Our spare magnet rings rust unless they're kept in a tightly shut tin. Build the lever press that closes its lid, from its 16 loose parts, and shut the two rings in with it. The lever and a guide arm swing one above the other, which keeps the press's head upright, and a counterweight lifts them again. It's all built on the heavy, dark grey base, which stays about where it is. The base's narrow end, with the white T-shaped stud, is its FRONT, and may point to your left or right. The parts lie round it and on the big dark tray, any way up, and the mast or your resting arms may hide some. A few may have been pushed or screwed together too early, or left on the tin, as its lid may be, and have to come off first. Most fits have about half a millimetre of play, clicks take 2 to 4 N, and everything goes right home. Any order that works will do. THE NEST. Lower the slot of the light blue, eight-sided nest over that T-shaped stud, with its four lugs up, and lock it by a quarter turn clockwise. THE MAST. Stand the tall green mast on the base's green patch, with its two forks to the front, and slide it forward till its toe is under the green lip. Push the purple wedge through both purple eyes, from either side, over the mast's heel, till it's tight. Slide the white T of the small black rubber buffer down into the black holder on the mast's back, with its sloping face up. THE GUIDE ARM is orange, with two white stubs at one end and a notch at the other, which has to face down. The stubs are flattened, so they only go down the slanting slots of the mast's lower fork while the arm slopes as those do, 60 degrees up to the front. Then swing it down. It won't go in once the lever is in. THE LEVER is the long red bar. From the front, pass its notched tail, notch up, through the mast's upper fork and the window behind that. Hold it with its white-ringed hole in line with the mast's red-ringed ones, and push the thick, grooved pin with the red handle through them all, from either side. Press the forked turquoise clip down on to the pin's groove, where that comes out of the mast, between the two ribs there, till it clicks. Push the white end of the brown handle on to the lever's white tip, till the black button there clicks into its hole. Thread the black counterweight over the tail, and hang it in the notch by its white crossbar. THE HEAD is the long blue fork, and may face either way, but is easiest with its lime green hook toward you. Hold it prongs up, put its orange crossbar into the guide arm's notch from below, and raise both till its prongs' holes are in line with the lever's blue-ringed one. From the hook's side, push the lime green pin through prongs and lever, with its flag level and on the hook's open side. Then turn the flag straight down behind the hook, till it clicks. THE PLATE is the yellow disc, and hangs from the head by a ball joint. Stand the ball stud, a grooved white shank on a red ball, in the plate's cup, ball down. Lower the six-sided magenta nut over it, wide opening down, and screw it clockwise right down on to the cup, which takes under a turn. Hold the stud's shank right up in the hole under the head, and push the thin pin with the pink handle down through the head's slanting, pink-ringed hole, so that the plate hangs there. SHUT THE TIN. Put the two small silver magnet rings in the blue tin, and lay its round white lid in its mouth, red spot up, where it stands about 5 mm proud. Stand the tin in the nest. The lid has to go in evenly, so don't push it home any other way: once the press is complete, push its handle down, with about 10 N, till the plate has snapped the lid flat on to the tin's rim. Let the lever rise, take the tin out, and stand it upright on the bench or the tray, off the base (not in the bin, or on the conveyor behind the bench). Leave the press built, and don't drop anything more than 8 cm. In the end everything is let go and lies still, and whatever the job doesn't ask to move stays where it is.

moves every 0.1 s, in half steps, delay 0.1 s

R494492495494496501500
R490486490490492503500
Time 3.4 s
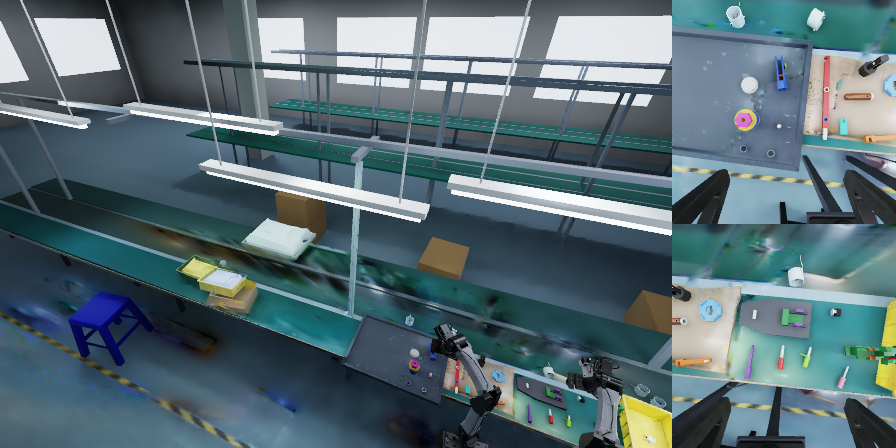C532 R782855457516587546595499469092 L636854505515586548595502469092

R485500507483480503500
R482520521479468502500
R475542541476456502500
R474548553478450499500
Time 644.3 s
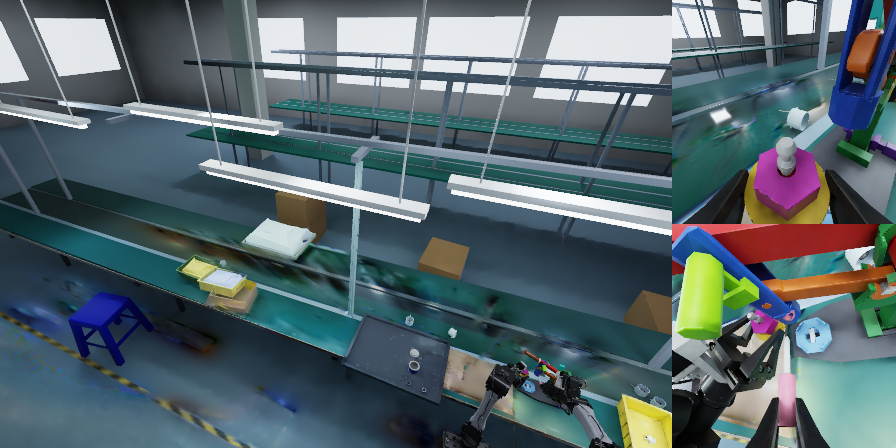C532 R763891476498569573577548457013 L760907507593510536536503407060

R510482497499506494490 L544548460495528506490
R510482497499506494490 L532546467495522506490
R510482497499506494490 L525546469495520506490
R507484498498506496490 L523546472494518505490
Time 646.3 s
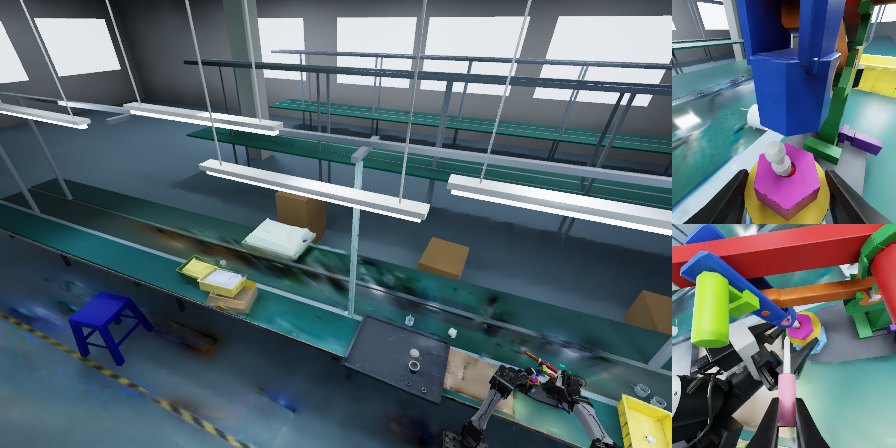C532 R764889476502570572576545454013 L772913499597514518517502402060

L499494502
L500494503
L499494502
hold
hold
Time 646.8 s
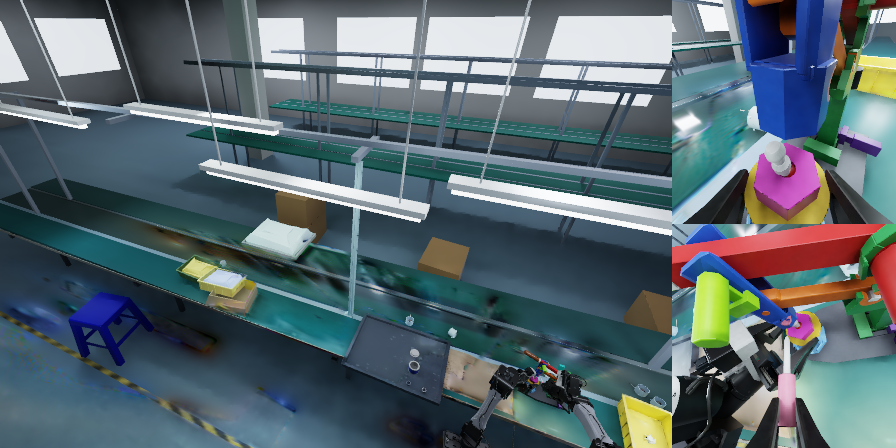C532 R764889476502570572576545454013 L772913499598513517517503402060

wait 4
L500500500
L500500497500500503490
L501498496
L500496493
L499494492499500504490
L500494490
L500492487498500506490
L500490487498500506490
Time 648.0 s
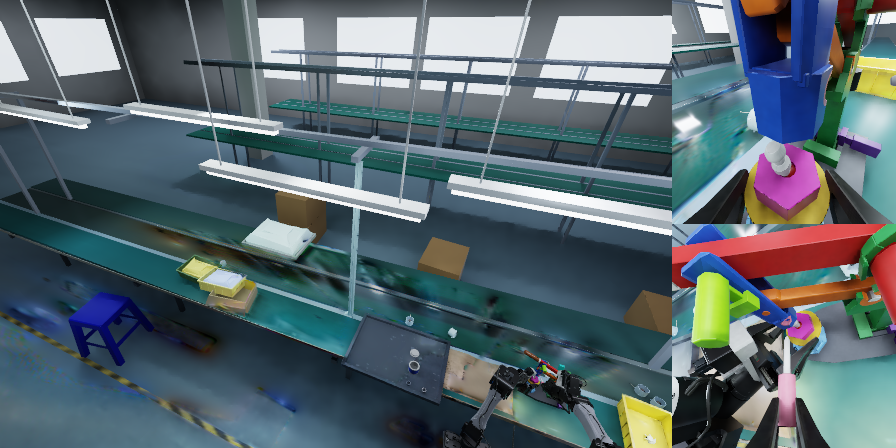C532 R764889476502570572576545454013 L772912499598512517517503402060

L498486489498498506490
L496480492
L496476495
L495472496
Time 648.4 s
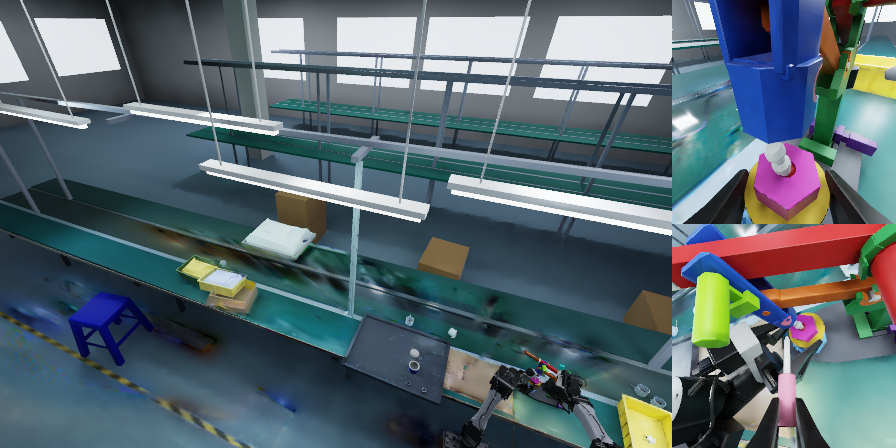C532 R764889476502570572576545454013 L773913497598514516516502401060

L495474496
L495474496
L495474496
L494474498
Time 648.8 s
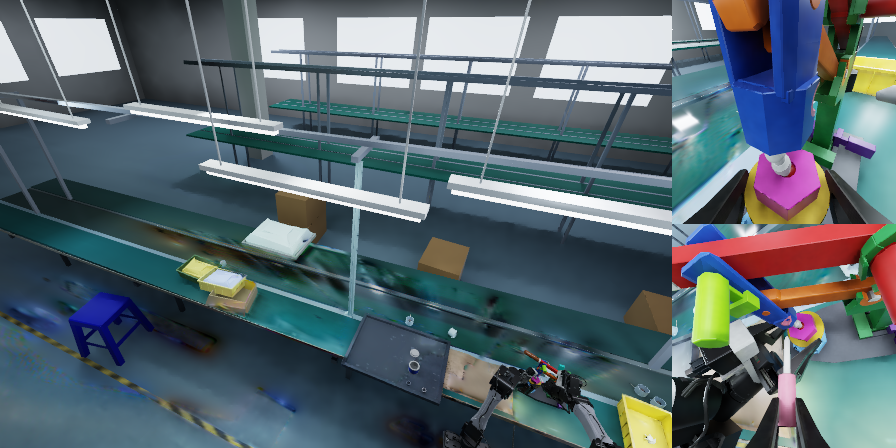C532 R764889476502570572576545454013 L773912497598514516516502401060

L494472498
L493472500
L493472500
L492472501
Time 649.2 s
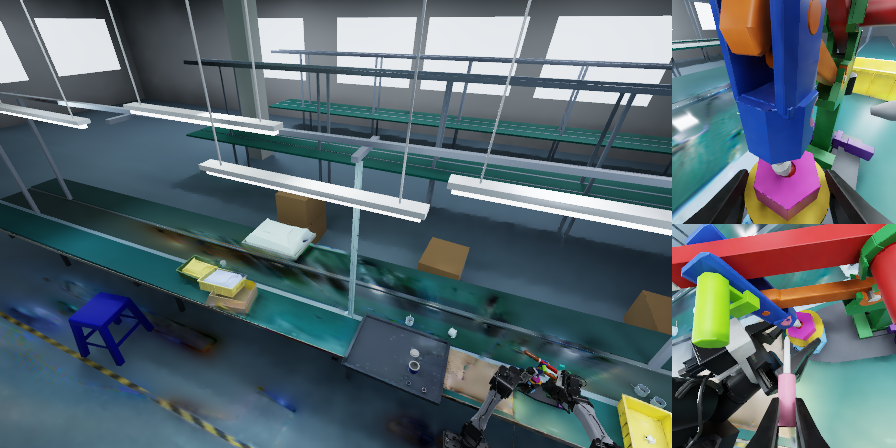C532 R764889476502570572576545454013 L773910497598514516516502401060

L493474500
L492476501
L492480501
L493480500
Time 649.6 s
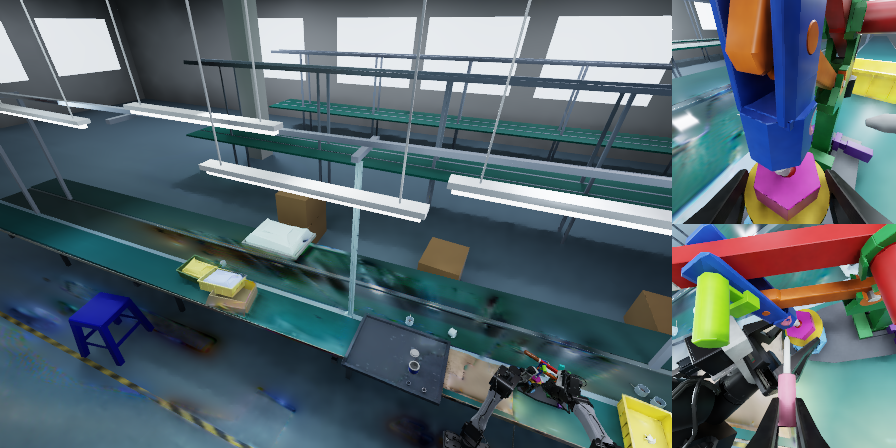C532 R764889476502570572576545454013 L773909497598514516516502401060

L493480500
L493480500
L494482501
L496492502
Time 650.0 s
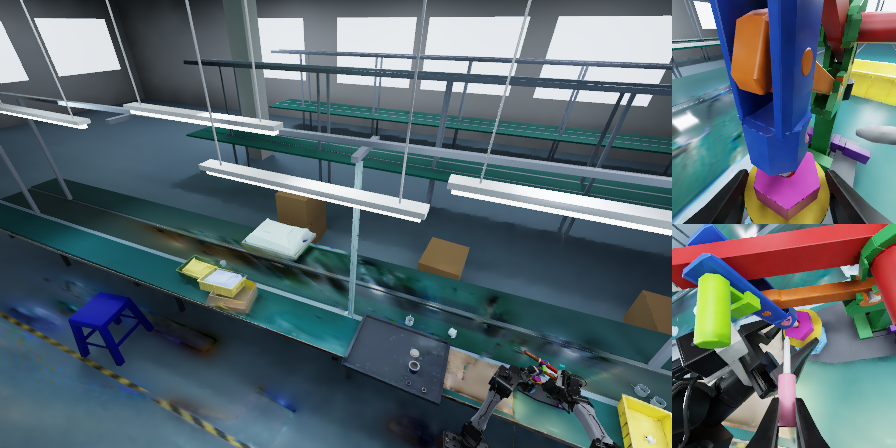C532 R764889476502570572576545454013 L772907497598514516516502401060

L496506502
L496512502
L499508502
hold
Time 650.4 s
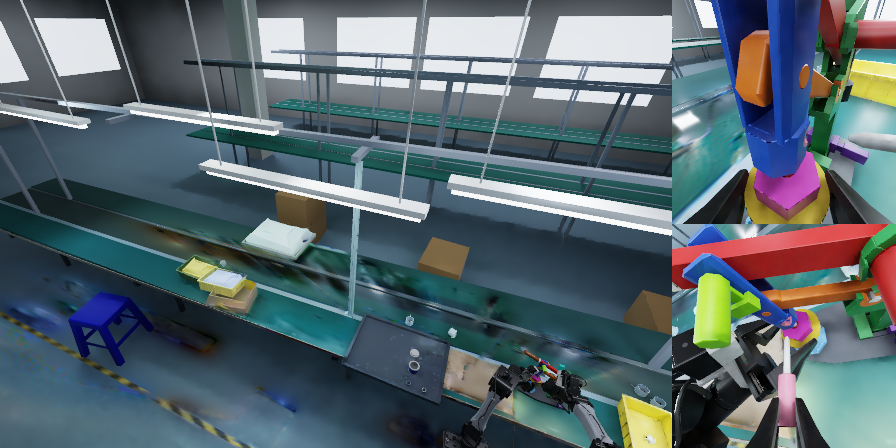C532 R764889476502570572576545454013 L772907497597515517517502401060

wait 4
L500498503
L498496506
L498494506
L499492504501500498490
L500490503
L500488503
L499486504
L501484506502500497490
L502480504
L502476504
L502472504502500494490
L502470504502500494490
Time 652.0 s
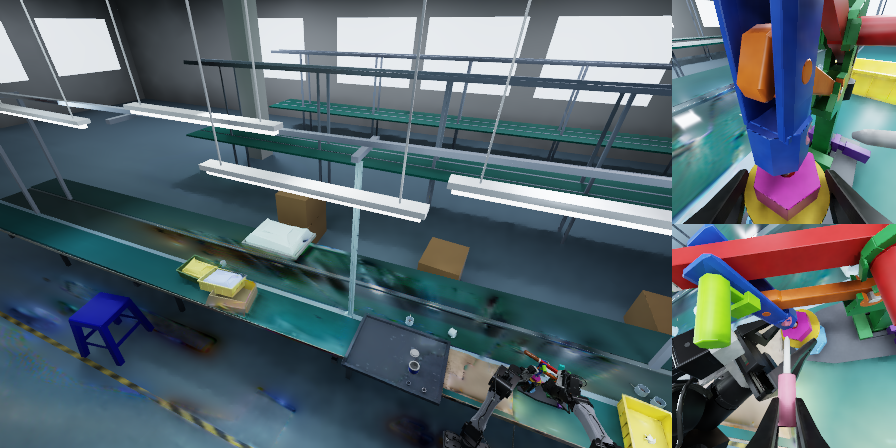C532 R764889476502570572576545454013 L772907497597515517517502402060

L503468502503500492490
L503466502503500492490
L503468502503500492490
L502470504502500494490
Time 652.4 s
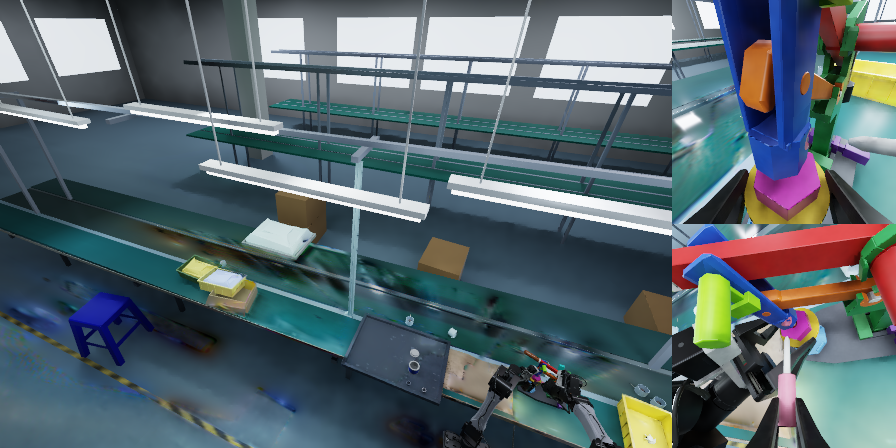C532 R764889476502570572576545454013 L772906497597515517517503402060

L502472504502500494490
L502474504502500494490
L503476502502500494490
L503476502502500494490
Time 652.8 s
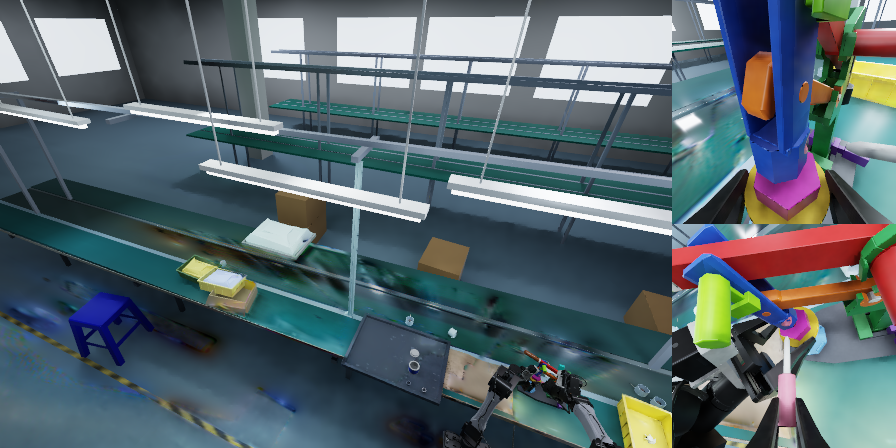C532 R764889476502570572576545454013 L772905497597514517517503402060

L503478502
L502482504
L503486502
L503488502
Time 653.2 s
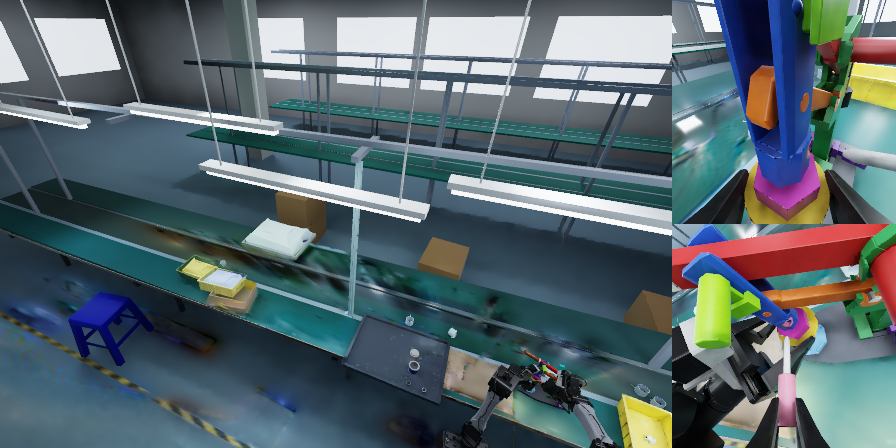C532 R764889476502570572576545454013 L772904497598513518517504402060

L503488502
L503490502
L503490502
L502490501
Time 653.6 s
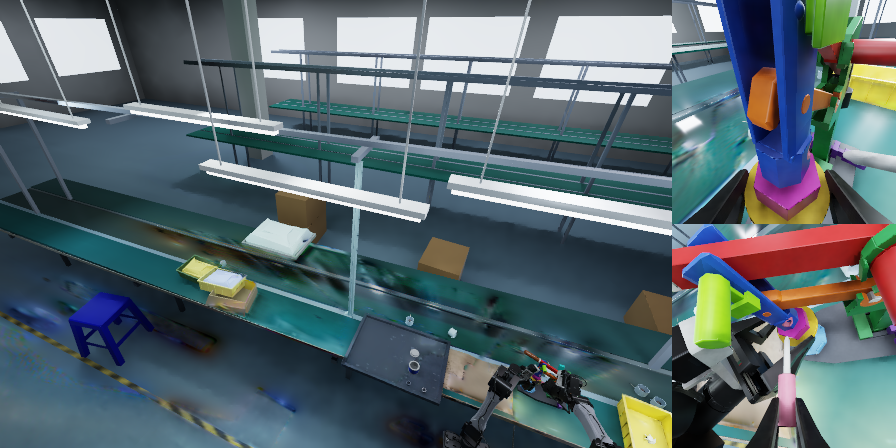C532 R764889476502570572576545454013 L772903497598513518517503402060

L502492501
L500496500
L500496500
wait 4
R504500501
R506500502
R509500504500500497490
R508500506
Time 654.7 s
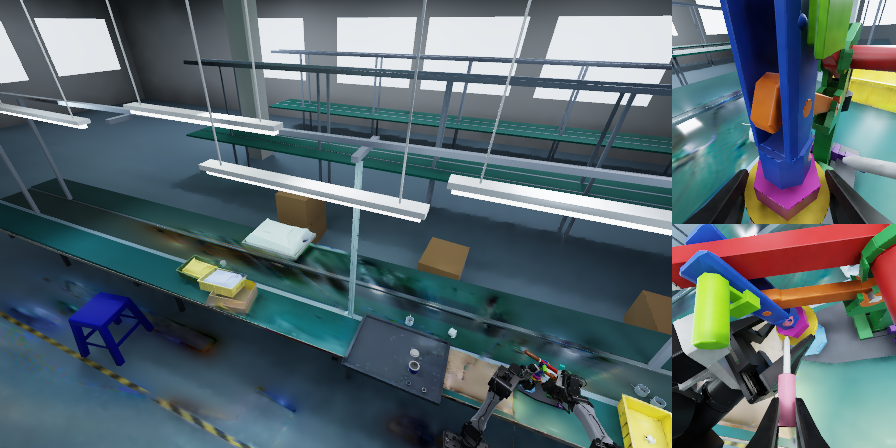C532 R764889476502570572576545454013 L772902498598512518517503402060

R510502507 L500496500
R510504507 L500496500
R508508509495498496490 L500496500
R510510510495498496490 L500496500
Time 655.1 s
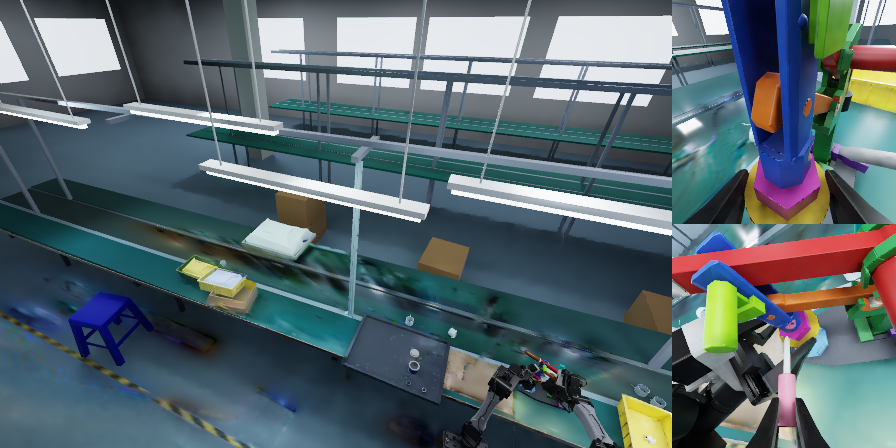C532 R764887477502569573577546455013 L772902498598512518517503402060

R510514510494498498490
R510516507494498498490
R510514507494498498490
R510514507494500498490
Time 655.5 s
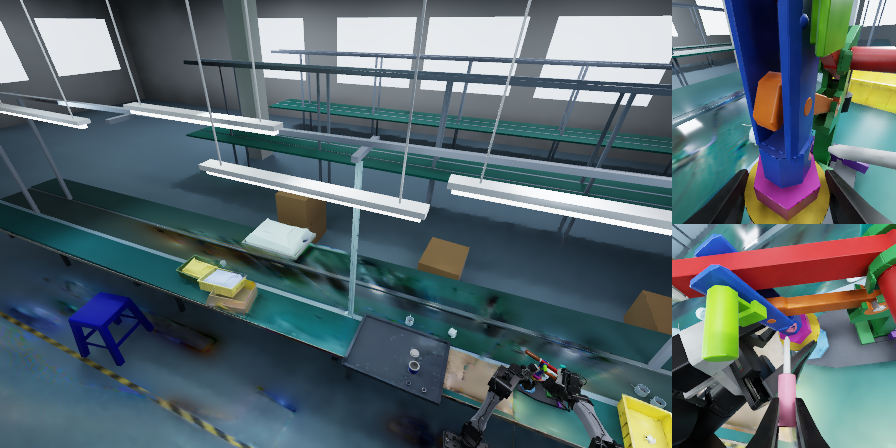C532 R765887478502569572577545454013 L772902498598512518517504402060

R511514508494500498490
R511516508494500498490
R510516507494498498490
R510516507494498498490
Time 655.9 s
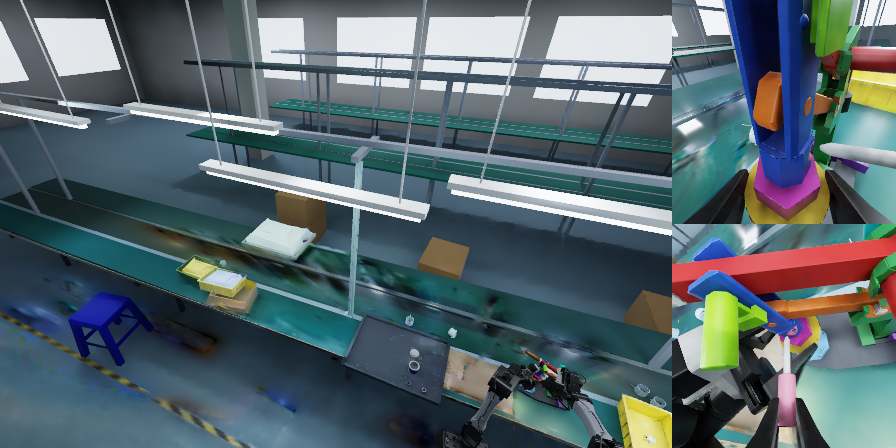C532 R765888479502570572577545454013 L772902498598512518517504402060

R510514507494498498490
R509514504
R509514504
R509514502
